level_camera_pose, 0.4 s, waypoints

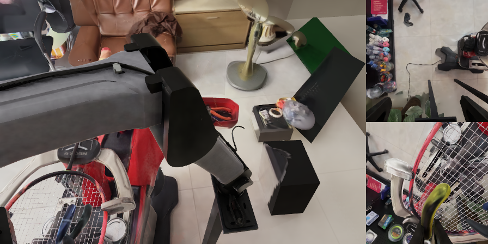R -261 372 39, -17 98 -11, 81 20 56, 13. L -90 268 -285, -44 90 -3, -10 -1 100, 92. Camera 1508, 0 78 63, 100 0 0
R435593260483598489581520556013 L478567179456590497490499600092

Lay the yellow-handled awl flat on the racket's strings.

R434602259491599493582511556000
